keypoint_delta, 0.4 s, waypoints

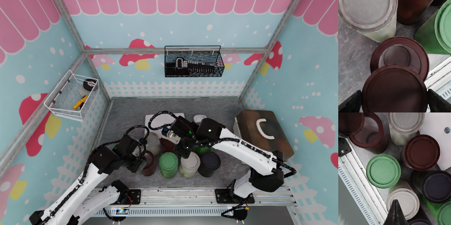R 39 612 274, -33 93 17, 46 0 89, 0. L -161 698 248, 22 93 30, 81 0 -59, 88. Camera 878, 0 78 63, 100 0 0

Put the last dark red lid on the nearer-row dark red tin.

R500500500499499499499499499 L524499521494502494506502495
